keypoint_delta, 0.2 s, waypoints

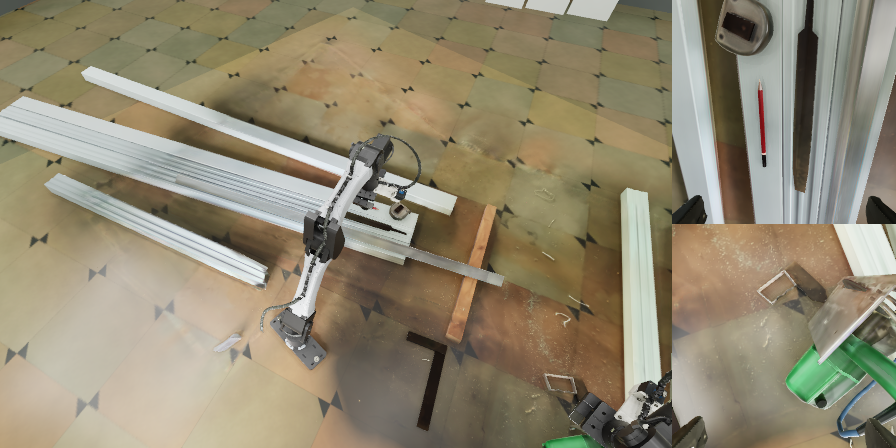R 531 799 90, 34 89 31, 70 -2 -71, 92. L 110 872 754, 10 96 27, -35 29 -89, 93. Camera 1095, 0 81 59, 100 0 0

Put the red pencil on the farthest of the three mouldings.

R501499500494501502502501498 L502502500497501498501497505
